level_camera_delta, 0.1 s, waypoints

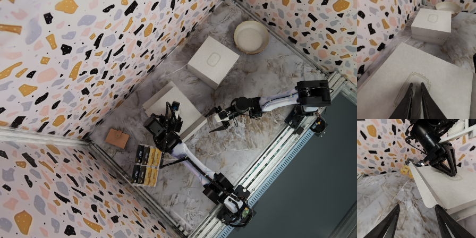R 140 1033 142, -88 18 -43, -44 0 90, 69. L -17 1017 197, 24 64 73, 95 1 -32, 16. Camera 1164, 0 99 16, 100 0 0

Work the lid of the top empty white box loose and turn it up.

R501502500500500498501 L499513500496499499500
